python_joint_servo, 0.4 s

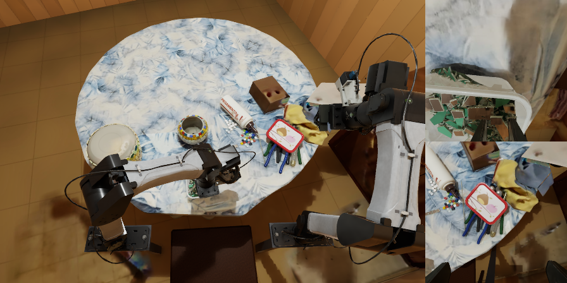R joints -12 77 98 -85 -7 -12, 272 -346 303, 46 3 -89, 3 -100 -2, 92. L joints -63 105 76 -62 0 14, 150 18 64, -1 1 -100, -98 -22 0, 22. Camera -88 17 867, 46 -3 -89, -2 -100 2
right.servo_j([-0.213, 1.338, 1.711, -1.478, -0.123, -0.201])
right.gripper.move(0.092)
left.servo_j([-1.097, 1.829, 1.325, -1.080, 0.003, 0.252])
left.gripper.move(0.022)

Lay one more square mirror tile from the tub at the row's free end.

left.servo_j([-1.097, 1.837, 1.330, -1.084, 0.002, 0.253])
left.gripper.move(0.017)
